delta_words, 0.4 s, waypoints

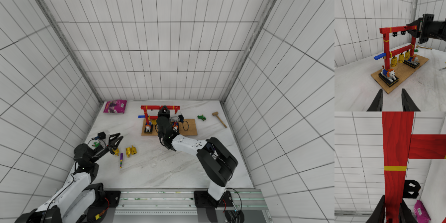R -21 550 486, 3 1 100, 0 100 -1, 18. L -274 607 324, 67 4 74, 74 -1 -67, 29. Camera 794, -1 77 64, 100 1 0

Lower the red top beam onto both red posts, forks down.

R down 1 tipaway 0 open 18 L right 0 open 1
